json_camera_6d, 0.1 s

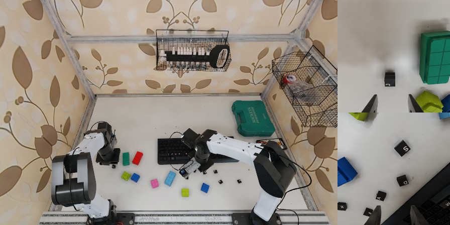R 144 259 875, 2 63 77, -60 -61 52, 36. L -276 250 901, 1 64 77, 100 -4 2, 37. Camera 905, -1 -63 -78
{"right": {"position": [0.144, 0.259, 0.875], "rotation": [-0.800, 0.473, -0.369, -0.600, -0.611, 0.516], "gripper": 0.036}, "left": {"position": [-0.276, 0.250, 0.901], "rotation": [-0.044, -0.767, 0.640, 0.999, -0.041, 0.020], "gripper": 0.037}}

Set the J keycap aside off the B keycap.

{"right": {"position": [0.167, 0.249, 0.860], "rotation": [-0.934, 0.284, -0.216, -0.356, -0.720, 0.595], "gripper": 0.036}, "left": {"position": [-0.276, 0.252, 0.904], "rotation": [-0.041, -0.766, 0.642, 0.999, -0.040, 0.016], "gripper": 0.036}}
